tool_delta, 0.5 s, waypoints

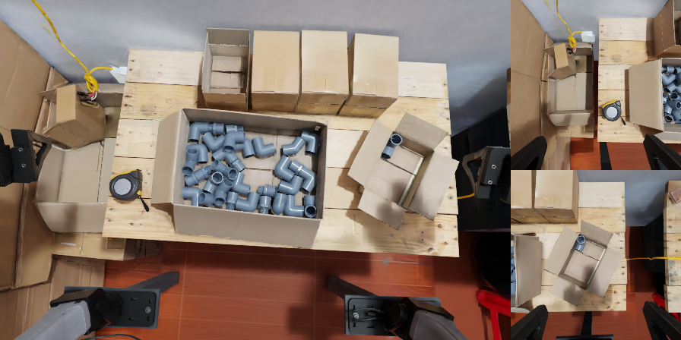R 359 458 109, 2 88 47, 100 0 -5, 92. L -349 451 136, 1 86 50, 100 0 -3, 92. Camera 753, 0 98 21, 100 0 0

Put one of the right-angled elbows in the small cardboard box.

R501447512502498500499
